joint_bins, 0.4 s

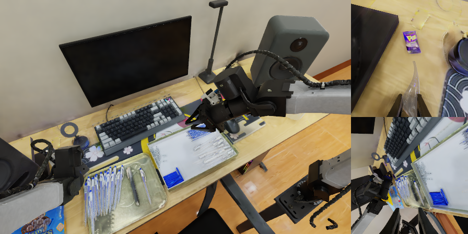R joints 33 86 63 -20 -16 77, 331 -132 191, 45 61 -66, -41 -52 -75, 27. L joints -22 122 66 6 -30 -33, 481 297 14, 70 26 -67, 36 -93 2, 21. Camera 53 77 644, 56 -30 -77, -48 -88 0

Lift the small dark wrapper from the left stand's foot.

128 128 128 128 128 128 71 126 125 124 129 126 127 50
